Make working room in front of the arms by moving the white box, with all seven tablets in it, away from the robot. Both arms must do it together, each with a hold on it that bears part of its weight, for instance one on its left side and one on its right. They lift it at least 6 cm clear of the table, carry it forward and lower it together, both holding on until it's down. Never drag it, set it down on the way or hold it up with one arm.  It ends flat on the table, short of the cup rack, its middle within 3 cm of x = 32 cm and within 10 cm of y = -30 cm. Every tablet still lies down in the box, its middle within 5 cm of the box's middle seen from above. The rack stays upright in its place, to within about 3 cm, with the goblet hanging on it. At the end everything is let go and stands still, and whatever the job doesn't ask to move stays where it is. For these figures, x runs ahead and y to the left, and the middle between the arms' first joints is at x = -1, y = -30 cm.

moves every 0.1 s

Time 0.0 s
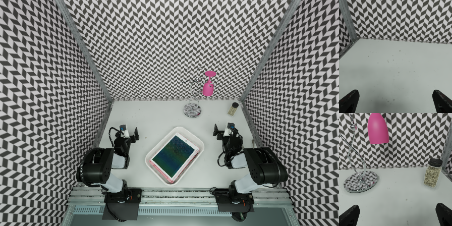C552 R579694372503506600600502497092 L427702371495519598600497506092

R493499498496502502500 L506498499496503501500
R486498496493503504500 L512496499493505502500
R475495492488506507493 L523492498488509503494
R471495489483510509493 L531490498484513504494
R471501486478513510490 L535497494478515505490
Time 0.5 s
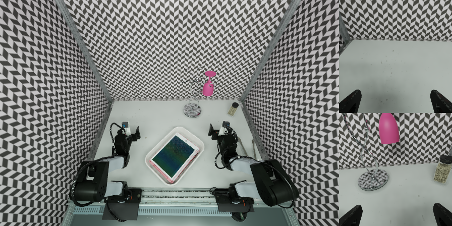C552 R567689369501514599600509497084 L433696371502525597600500498085

R476509481474516510493 L536506489473516506493
R482519476470517509489 L536514484470517506489
R485521471470518508493 L535516480469517506492
R487518467471518508489 L533515477470517506489
R488515464473518508493 L533511475471518506493
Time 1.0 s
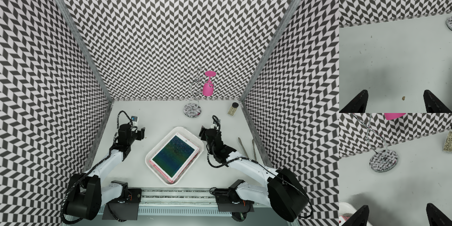C552 R552689362507543590596520483067 L446695368517553583598503478068

R490514462474518508490 L532509474472518506490
R491516461473518507494 L532508473473518506493
R493517459473517506493 L531512471473517506493
R494516458474517506500 L529514469473517506500
R495515456475516507500 L528513468473517506500
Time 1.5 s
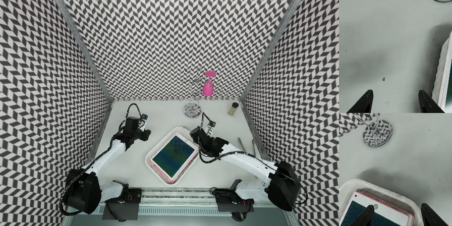C552 R542692350511569572590524463056 L458696361527576560591501458056

R494515454475515508500 L526511468474517505500
R494515453475514508500 L526510468474517505500
R495514455476513508500 L523510467475516504500
R499511465481511505500 L517508472481513503500
R500510469483509504500 L513506473483511502500
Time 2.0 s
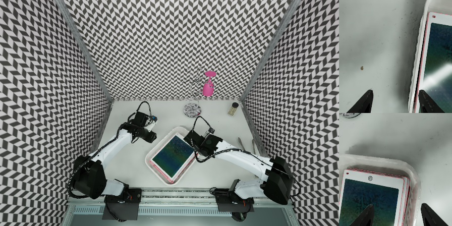C552 R538697337510586551581523446056 L467699353530590533582494443056

R500508472485508504500 L511504476485510502500
R498506474487507504500 L513502480486510502500
R499504477488506503500 L512502482488509501500
R500502482491504502500 L509501484490507500500
R501501485492503501500 L507500485491506500500
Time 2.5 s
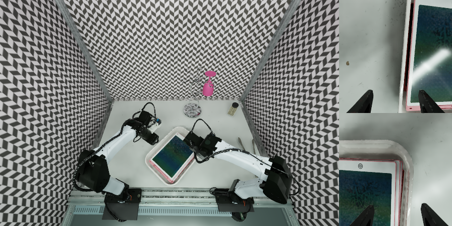C552 R536700331507592539575521437056 L470701348529594519577489438056

R501500486493503500500 L507499487492505500500
R501500485493503500500 L508499488492505500500
R501500485493503500500 L508500488492505500500
R501501486493503500500 L508500488492506500500
R502500489494502499500 L506499489493505499500
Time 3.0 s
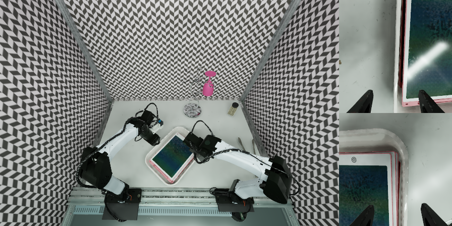C552 R535701327504594533573520434056 L472701346528595511575486435056

R503499492496501499500 L505498491495504499500
R503498494497501498500 L503497492496502499500
R504497495498500498500 L503497494497502499500
R504497495498500497500 L503497494497502499500
R504497495498500497500 L503497495497502499500
R504497495498500497500 L503497495497502499500
R504497496498500497500 L504496495497502498500
R504497496498500497500 L504497495497502498500
R504497496498500497500 L504497495497502499500
R504497496498500497500 L503497495497501499500
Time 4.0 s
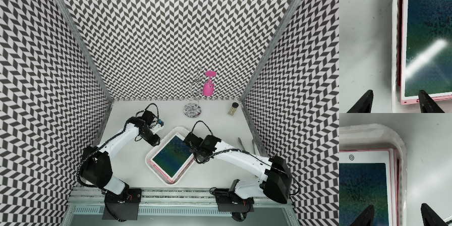C552 R535701326504595531572519433056 L472701345528596509574485434056

R504497496498500497500 L503497495497501499500
R504498496 L503497495497501499500
R503499497 L503497495497501499500
R503500498 L503497495497501499500
L503498496
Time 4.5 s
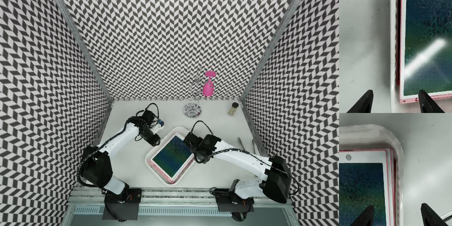C552 R536701325506595529572516433056 L473701344528596508574484434056

L502499497
L501500498
hold
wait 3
R497511499 L499512499
R495522498501501500500 L498525498500501500500
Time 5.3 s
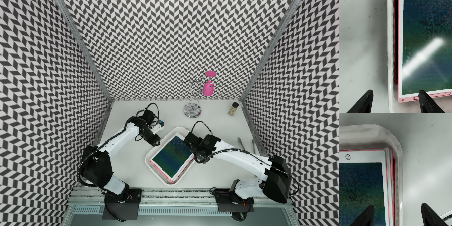C552 R536701325506595529572516433056 L473701343529596507573483434056

R495533498 L497536498
R499536499 L497538499
R499531502 L499532503
R497524504 L501525505503501498500
R497519504 L501518505503501498500
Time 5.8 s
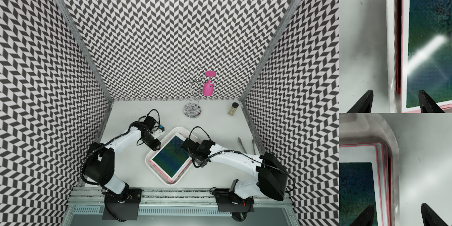C552 R535712324507596528572515432056 L473713342528596504572482434056

R498517503502501501488 L500516504503501499488
R500515502502500500488 L499515503502500499488
R501515501501500500494 L498515501501500500494
R502515500 L497515500
R503514500 L497515500
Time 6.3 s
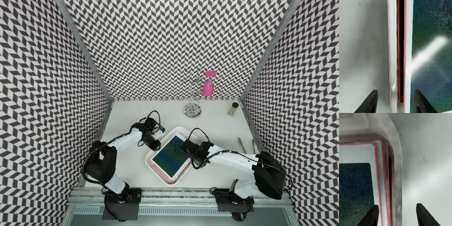C552 R534716324506595529572516432045 L473717343529596505572482433045

R503514500501500499489 L497514499501500500489
R503513500501500499489 L497513500501500500489
R503511500500500499460 L497511500501500500460
R503508500500500499465 L497508500501500500465
R503507500500500499487 L497507499500500500487
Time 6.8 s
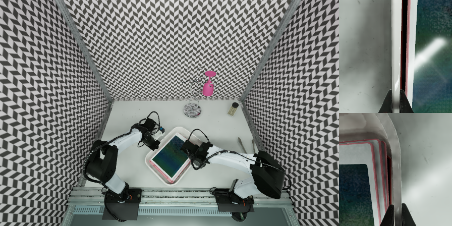C552 R534718324505595529571517432008 L473719343531595505573480434007

R503507500500500499492 L496507499501501502493
R504506500500500499492 L496507499502501502493
R503506500500500499492 L496507500502501502493
R504507500 L495507500502501502493
R504506500 L496507499502501502493
R503506500 L496507500502501502493
R503507500 L495507500502501502493
R503506500 L496507499502501502493
R503506500 L496507499502501502493
R504506500 L495507499502501502493
R504506500 L495507499502501502493
R503506500 L495507499502501502493
R504506500 L496507499502501502493
R504507500 L496507499502501502493
R504506500 L496507499502501503493
R504506500 L496507500502501503493
R504506500 L496507499502501503493
R503506500 L495507500502501503493
R503506500 L495507500502501503493
R503506499 L496507500502501503493
R504497499 L496497499502501502493
R504488499501499498492 L495488499502501502493
R503471500502499498492 L496471500504501502493
R504455500503499498492 L496454500505501502493
R504442502504499498492 L497439503506501501493
R504435506506499498492 L497431506508501501493
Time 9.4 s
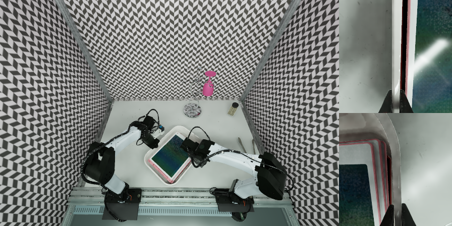C552 R534709323506596527571515431008 L473711342531595502573478435007

R505438515506499498492 L497434514507501501493
R504443522506499498492 L497438521507501501493
R504456534506498498492 L497451532507501501493
R504468542505498497492 L497465541506501501493
R504483547504498497492 L497480547505501501493
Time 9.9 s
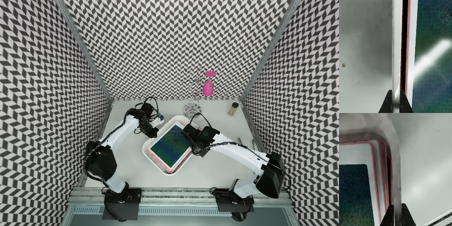C552 R533693331506596529570517431008 L473695350531595505572480434007

R503490549503498498492 L497487547505501501493
R503502545504497498492 L497498542505500501493
R502511542504497498492 L496506538506500501493
R502521531505497498492 L496517529507500501493
R502528523506497498492 L497523522507501502493
